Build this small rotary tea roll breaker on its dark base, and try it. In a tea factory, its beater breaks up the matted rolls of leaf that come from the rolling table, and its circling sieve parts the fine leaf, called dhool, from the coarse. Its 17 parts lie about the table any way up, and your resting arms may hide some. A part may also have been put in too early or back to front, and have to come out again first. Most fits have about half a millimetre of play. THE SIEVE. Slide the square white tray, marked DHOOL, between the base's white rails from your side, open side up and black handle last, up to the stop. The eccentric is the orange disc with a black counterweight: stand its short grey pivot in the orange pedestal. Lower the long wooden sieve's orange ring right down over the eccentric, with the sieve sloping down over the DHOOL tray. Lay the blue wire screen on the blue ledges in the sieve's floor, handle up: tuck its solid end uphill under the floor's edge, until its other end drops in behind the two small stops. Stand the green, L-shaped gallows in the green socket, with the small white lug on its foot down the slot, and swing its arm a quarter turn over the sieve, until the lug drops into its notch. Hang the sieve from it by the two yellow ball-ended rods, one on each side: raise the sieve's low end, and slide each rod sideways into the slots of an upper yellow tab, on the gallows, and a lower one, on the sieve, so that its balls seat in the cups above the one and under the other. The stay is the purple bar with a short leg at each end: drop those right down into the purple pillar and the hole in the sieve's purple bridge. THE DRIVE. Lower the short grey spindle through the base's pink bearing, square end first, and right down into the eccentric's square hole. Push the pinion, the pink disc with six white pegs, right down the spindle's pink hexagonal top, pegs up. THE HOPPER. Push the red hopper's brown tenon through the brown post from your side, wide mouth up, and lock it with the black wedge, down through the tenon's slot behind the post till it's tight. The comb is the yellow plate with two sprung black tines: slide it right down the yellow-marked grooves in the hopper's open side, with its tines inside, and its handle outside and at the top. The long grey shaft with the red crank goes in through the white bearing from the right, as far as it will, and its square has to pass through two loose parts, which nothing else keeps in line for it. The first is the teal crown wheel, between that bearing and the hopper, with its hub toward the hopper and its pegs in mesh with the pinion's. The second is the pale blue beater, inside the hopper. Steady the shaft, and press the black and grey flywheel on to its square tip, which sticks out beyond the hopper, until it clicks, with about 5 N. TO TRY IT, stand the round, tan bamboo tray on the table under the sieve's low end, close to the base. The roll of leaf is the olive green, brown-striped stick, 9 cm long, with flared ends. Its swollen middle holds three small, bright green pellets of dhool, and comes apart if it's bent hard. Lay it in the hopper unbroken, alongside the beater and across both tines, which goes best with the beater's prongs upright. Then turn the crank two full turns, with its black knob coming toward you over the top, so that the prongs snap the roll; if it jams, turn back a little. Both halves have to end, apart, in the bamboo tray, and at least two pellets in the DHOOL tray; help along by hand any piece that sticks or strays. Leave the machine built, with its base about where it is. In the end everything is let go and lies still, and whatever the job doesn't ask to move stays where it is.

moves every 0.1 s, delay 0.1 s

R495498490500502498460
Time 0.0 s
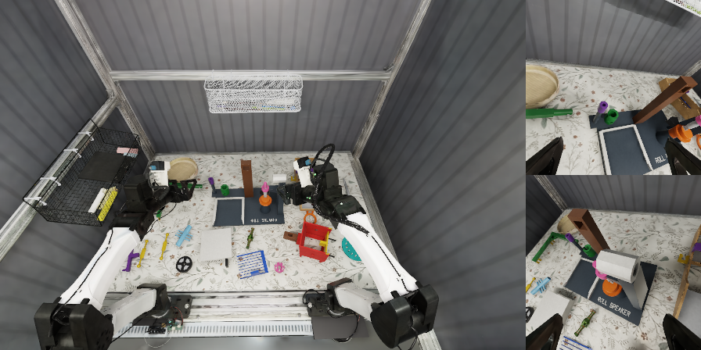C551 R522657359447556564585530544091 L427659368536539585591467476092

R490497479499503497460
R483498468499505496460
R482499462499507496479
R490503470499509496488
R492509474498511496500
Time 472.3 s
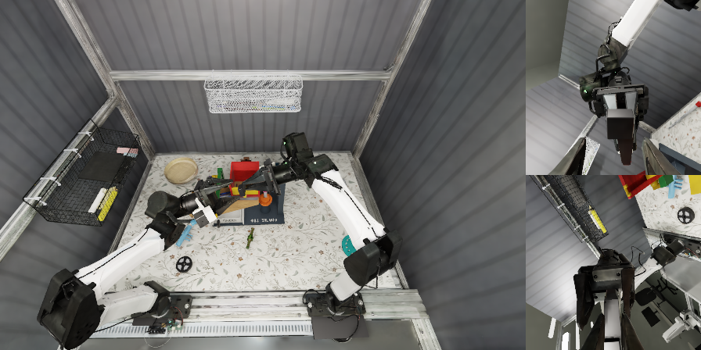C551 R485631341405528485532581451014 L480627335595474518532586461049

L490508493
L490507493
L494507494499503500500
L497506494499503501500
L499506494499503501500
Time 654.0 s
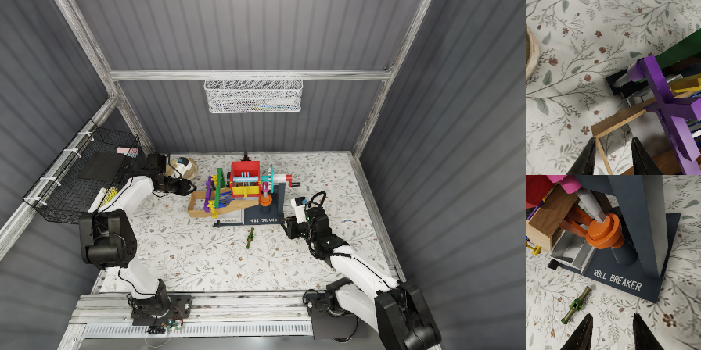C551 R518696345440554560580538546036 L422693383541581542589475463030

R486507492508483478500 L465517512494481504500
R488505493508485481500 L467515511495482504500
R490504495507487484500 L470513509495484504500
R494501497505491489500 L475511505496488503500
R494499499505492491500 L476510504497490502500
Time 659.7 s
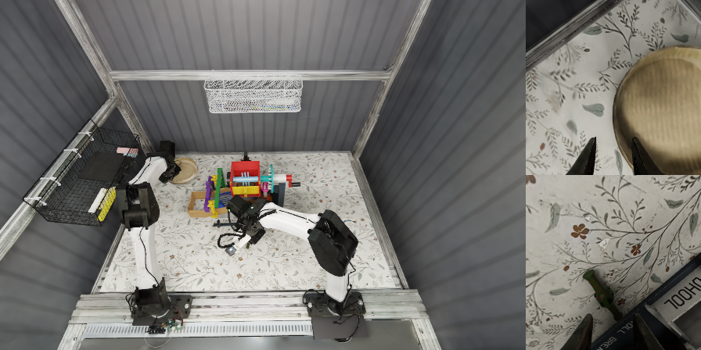C551 R482707333481598509420479557036 L381709411461587531563500578030

R512509492496473482500
R513508492496472482500
R514508492495472482500
R516509492495479485500
R518510491495487487500
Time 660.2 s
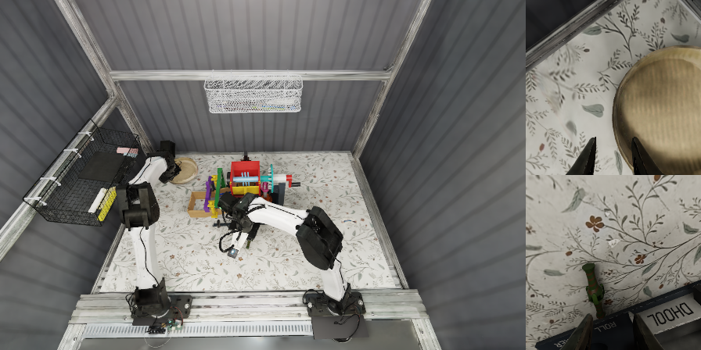C551 R480706335491599505405490529036 L381709411461587531563500578030

R519510490495493489500
R516509491496496491500
R514509492496498492500
R513510493496499492500
R512509494497499493500
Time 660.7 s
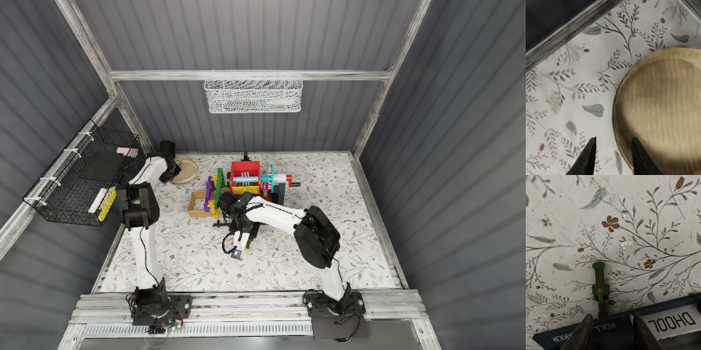C551 R482707333496600503403495524036 L381709411461587531563500578030

R508506495498500496500
R505501497
R503500498
R502500498
R502500499
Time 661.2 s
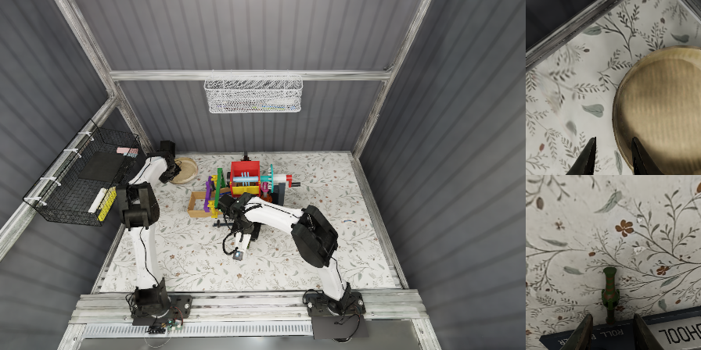C551 R484709332499600501403499524036 L381709411461587531563500578030

hold
hold
hold
R499498500
R499498501
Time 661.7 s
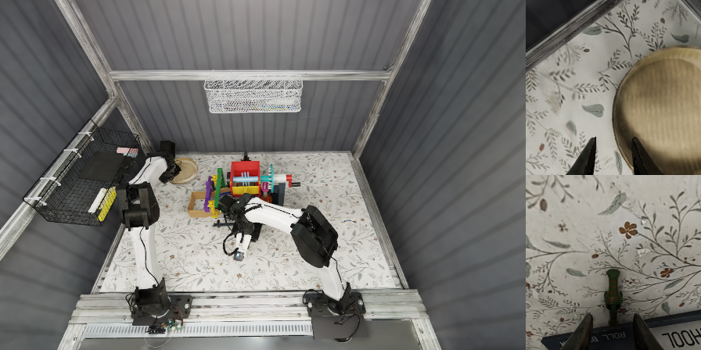C551 R485709332500600500403500524036 L381709411461587531563500578030

R499498501
R499498501
R499498501
R499498501 L498506502
R498497501 L495512504
R498497501 L493518506
R499498501 L493518507
L492513508
L494505508
L495502508503501501500
